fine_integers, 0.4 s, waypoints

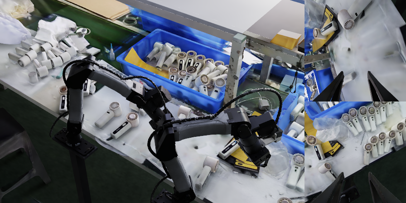R 209 -481 247, 40 -24 -89, -47 -88 3, 57. L 247 -71 114, 29 -52 -80, -78 36 -51, 54. Camera -778 -762 1313, 61 47 -64, 61 -79 0
20850,-48124,24738,28339,-6921,6861,5673,24651,-7121,11377,14694,-25894,9821,5374

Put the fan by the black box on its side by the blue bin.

21902,-47756,25417,28762,-6247,7511,5778,23667,-14447,11335,8752,-27915,9370,5460
